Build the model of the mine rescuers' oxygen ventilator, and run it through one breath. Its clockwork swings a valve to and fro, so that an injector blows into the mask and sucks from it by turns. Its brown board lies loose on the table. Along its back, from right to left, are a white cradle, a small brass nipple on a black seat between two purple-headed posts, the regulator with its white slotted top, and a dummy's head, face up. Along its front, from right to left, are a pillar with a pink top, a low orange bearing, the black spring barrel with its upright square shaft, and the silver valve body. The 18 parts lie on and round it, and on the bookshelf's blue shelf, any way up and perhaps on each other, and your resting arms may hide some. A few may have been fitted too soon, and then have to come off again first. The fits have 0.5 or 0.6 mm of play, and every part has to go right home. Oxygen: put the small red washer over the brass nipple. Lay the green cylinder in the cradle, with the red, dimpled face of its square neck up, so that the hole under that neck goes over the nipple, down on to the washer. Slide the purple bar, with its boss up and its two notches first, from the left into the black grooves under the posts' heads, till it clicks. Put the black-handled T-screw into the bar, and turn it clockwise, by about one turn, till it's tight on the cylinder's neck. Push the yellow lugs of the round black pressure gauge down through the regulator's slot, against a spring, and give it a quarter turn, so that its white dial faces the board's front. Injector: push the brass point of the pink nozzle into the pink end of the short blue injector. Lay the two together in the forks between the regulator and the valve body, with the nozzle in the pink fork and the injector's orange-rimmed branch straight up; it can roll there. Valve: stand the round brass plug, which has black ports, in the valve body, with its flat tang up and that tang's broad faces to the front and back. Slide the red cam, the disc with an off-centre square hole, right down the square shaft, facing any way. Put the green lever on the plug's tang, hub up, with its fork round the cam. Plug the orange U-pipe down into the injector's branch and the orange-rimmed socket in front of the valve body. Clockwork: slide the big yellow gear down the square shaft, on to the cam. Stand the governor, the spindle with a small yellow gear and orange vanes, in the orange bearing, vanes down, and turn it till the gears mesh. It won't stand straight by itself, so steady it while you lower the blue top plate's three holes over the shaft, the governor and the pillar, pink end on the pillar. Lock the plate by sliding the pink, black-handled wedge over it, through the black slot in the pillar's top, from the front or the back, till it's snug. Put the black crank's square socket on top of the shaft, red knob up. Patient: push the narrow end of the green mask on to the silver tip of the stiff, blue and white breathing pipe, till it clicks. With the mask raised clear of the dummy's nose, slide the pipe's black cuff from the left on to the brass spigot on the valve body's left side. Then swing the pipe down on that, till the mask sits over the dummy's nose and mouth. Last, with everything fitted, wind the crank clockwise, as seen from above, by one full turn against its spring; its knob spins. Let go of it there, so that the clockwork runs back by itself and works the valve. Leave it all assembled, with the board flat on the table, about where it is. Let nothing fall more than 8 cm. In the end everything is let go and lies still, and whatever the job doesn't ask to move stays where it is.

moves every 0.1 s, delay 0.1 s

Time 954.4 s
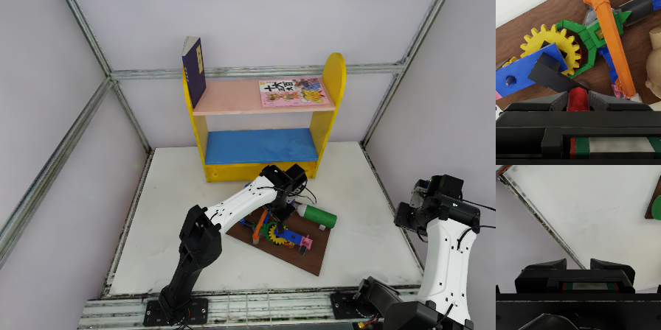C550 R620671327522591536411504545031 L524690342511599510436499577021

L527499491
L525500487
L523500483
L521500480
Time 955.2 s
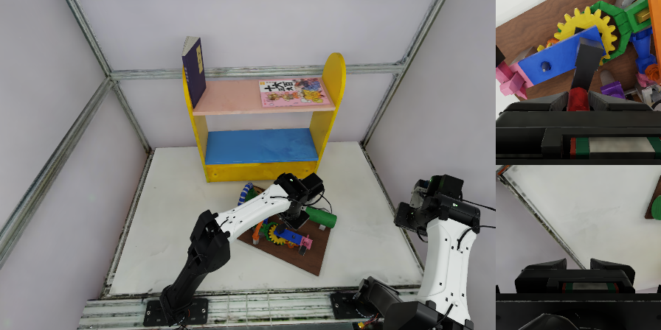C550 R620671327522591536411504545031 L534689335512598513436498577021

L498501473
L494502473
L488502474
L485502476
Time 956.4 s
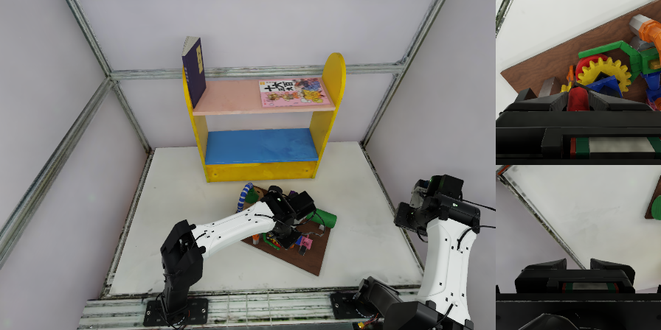C550 R620671327522591536411504545031 L524690321517598510437503577021

L472500514500500504490
L472500518501500504490
L475500523502500504490
L478500527503500503490
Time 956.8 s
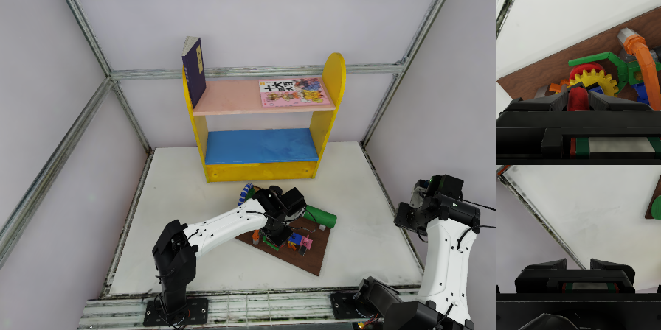C550 R620671327522591536411504545031 L518690323516599507437505577021

L483500530504500503490
L488500533505500502490
L495499533505500502490
L500499533505501502490
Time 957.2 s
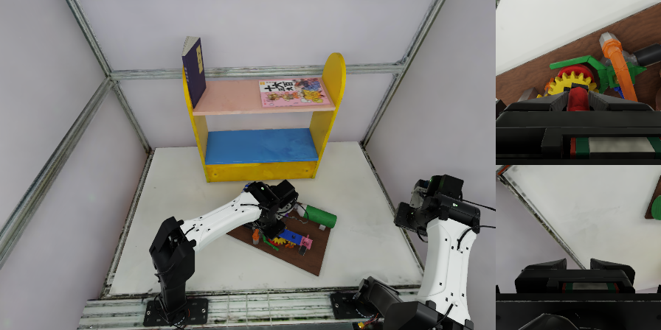C550 R620671327522591536411504545031 L514690329514599506436504577021

L503499528505501501490
L506499525505501500490
L509499522505502499490
L510499521504502499490
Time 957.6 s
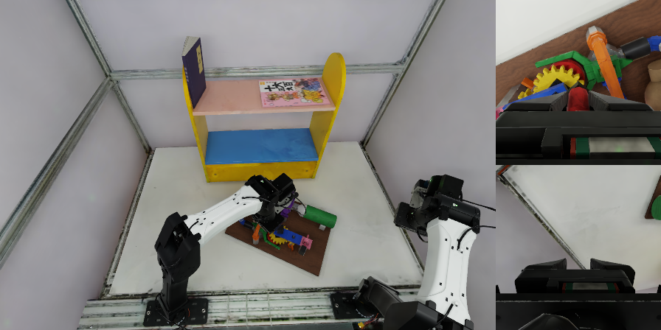C550 R620671327522591536411504545031 L513690333512599507435502576021

L511499520504502498490
L512499519503502498490
L513499517503502498490
L513499515503502498490
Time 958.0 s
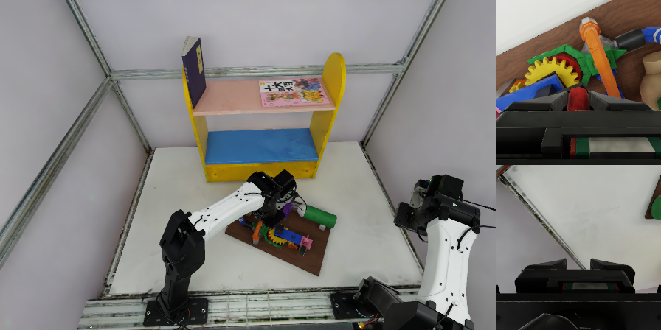C550 R620671327522591536411504545031 L515690337511599508435501576021

L511499512503502498490
L509499509502502498490
L508499507502502498490
L507499507502502498490
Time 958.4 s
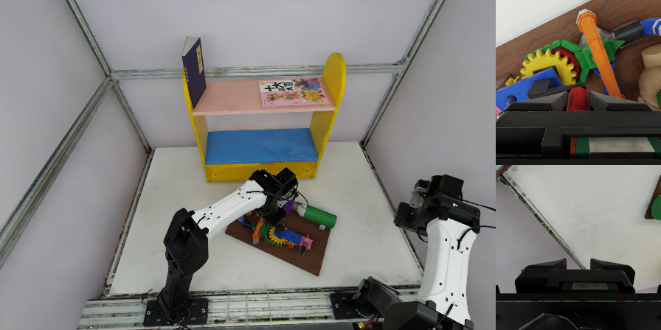C550 R620671327522591536411504545031 L516690338511599509435500576021

L507499506502502498490
L507499506502502498490
L507499506502502498490
L507499506502502498490
L507499506502502498490
L507499506502502498490
L506499506
L505499504
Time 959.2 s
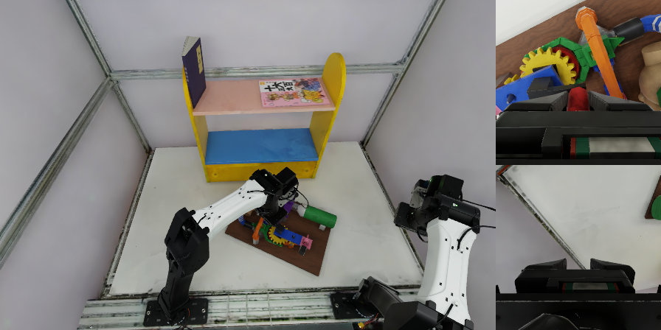C550 R620671327522591536411504545031 L516690339512599510436500577021

L504500504
L504499503
L504499503
L504499503
L503499503
L503500503
L503499503
L503499503
L503499502
L503499502
L503499503
L503499502
L503499502
L503499502501500499530
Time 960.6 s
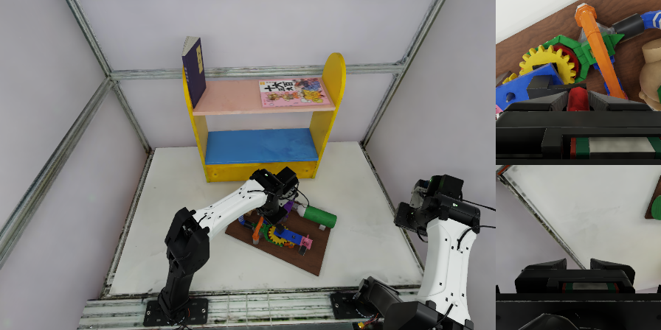C550 R620671327522591536411504545031 L517690339512599510437500577021

L503499502501500499530
L502499502500500499521
L498500499
L497500497
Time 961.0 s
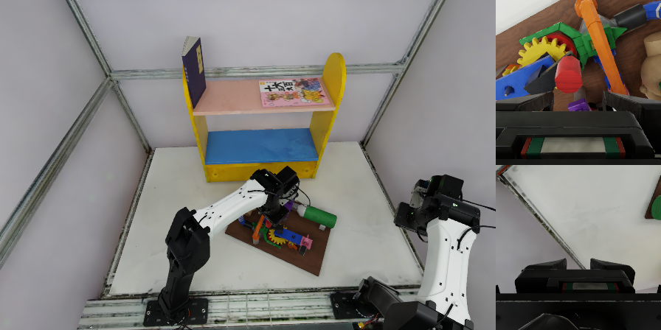C550 R620671327522591536411504545031 L518690341515598512437500578050

L496500496
L495500496
L495500496
L495500496
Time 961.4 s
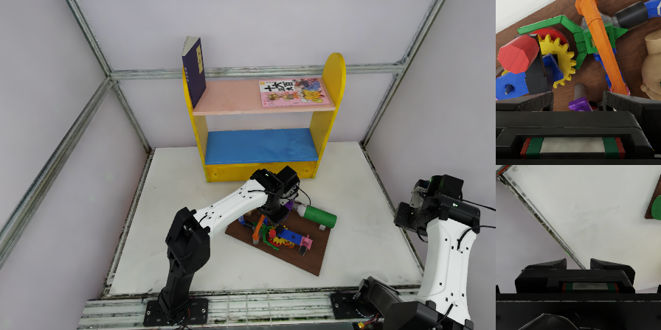C550 R620671327522591536411504545031 L519690341515598512437500578050

L495500496
L495500496
L495491496
L495482496
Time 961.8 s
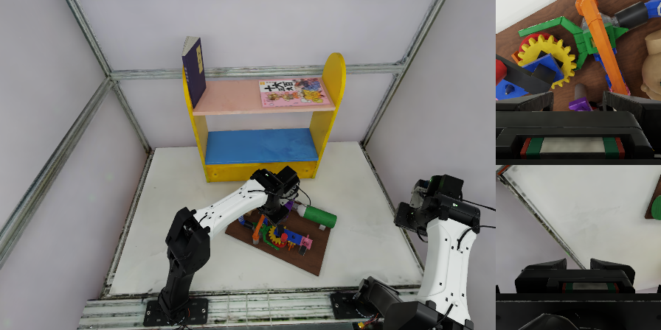C550 R620671327522591536411504545031 L518689341515598511437500578050

L496474497
L494473496
L492476494498499504500
L490478493497499504500
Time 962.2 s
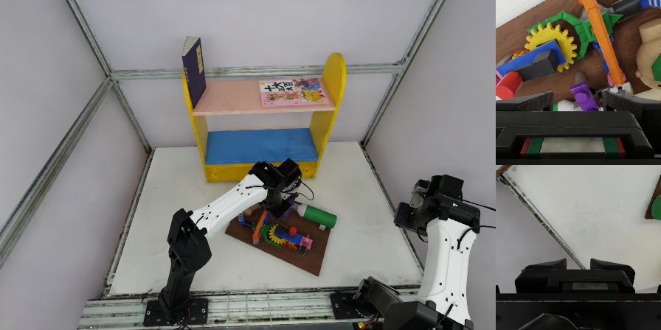C550 R620671327522591536411504545031 L520679342517598513437500578050

L480478492497498504500
L470476490498497503500
L444479487500493501500
L424474484503491497500
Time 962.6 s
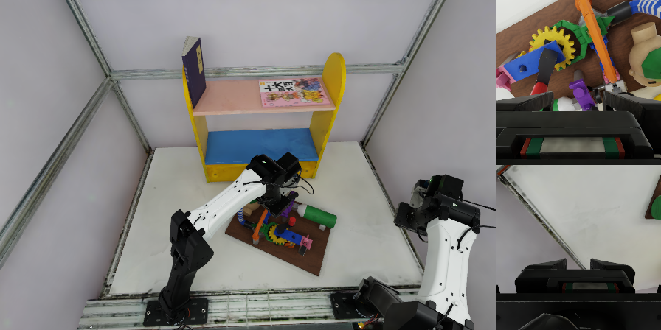C550 R620671327522591536411504545031 L515675341514598512435500576050

L410473481506487495500
L413474485510485492500
L419485487511483493500
L421496488509481495500
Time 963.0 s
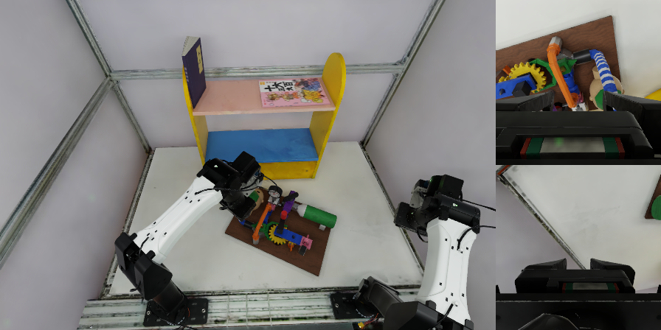C550 R620671327522591536411504545031 L484667334516597520422500563050

L421499490509477496500
L420500490509473497500
L419501488509468498500
L419502487509465499500
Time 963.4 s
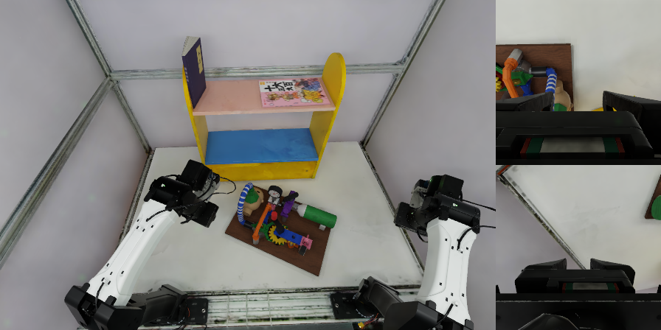C550 R620671327522591536411504545031 L456667330511594532407499536050

L418505486507461500500
L418506486506457501500
L418508487505455502500
L417509487504454502500
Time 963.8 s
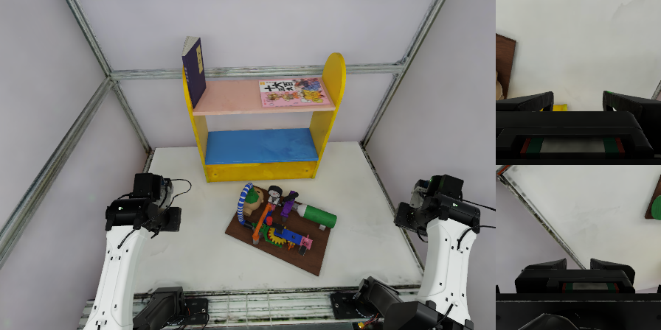C550 R620671327522591536411504545031 L429668325495592538401499490050

L429508488503461502500
L441507491503468502500
L466506496502482502500
L483505499501490501500
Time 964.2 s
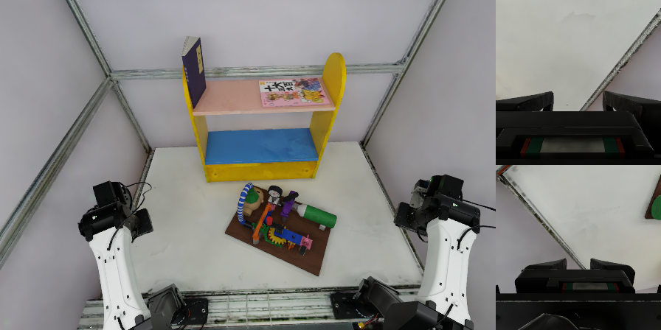C550 R620671327522591536411504545031 L409670321480592535411498454050

L494503500501495501500
L497502499501496501500
L497502499501497501500
L497502498501497501500
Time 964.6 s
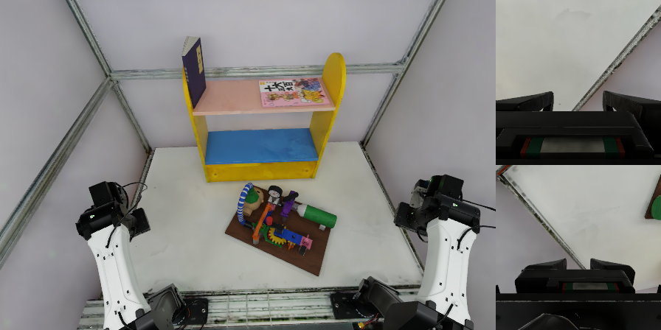C550 R620671327522591536411504545031 L409670322480592535412498453050

L497502498501497502500
L497502498501497501500
L497502498501497501500
L497502498501497501500
L497502498501497501500
L497502498501497501500
L498502498
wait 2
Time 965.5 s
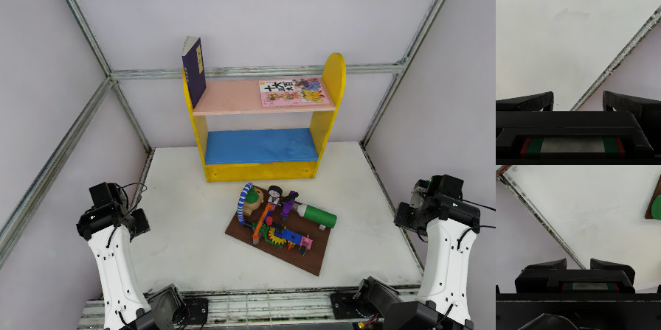C550 R620671327522591536411504545031 L408671321479591535413498452050

hold
hold
hold
hold
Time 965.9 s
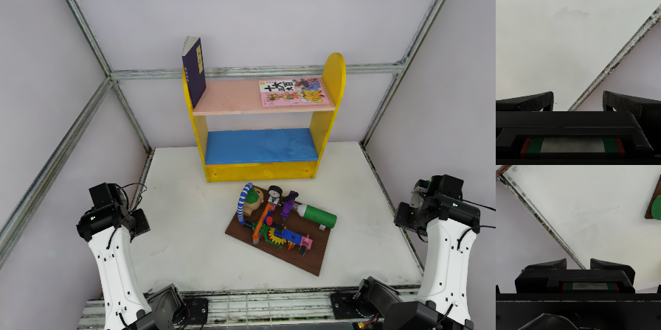C550 R620671327522591536411504545031 L408671321478591535413498451050

hold
hold
hold
hold
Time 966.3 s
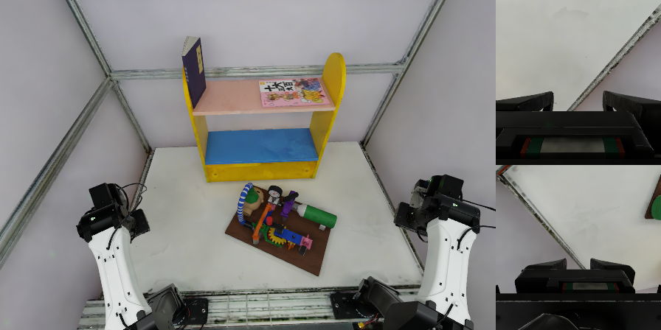C550 R620671327522591536411504545031 L408671321478591535413498451050

hold
hold
hold
hold
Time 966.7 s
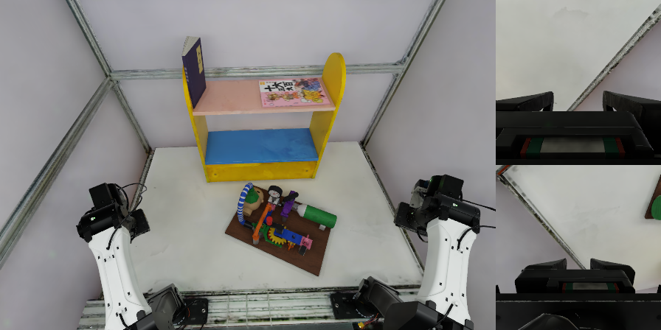C550 R620671327522591536411504545031 L408671321478591535413498451050

hold
hold
hold
hold
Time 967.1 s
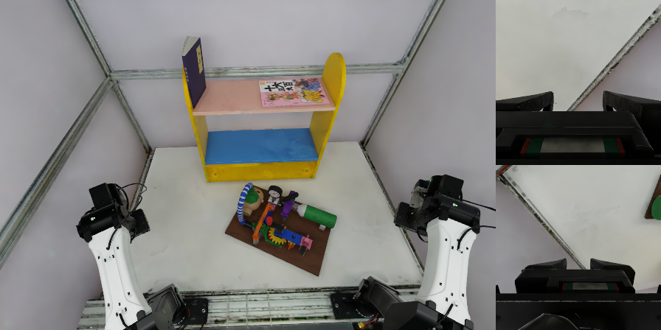C550 R620671327522591536411504545031 L408671321478591535413498451050

hold
hold
hold
hold
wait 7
done
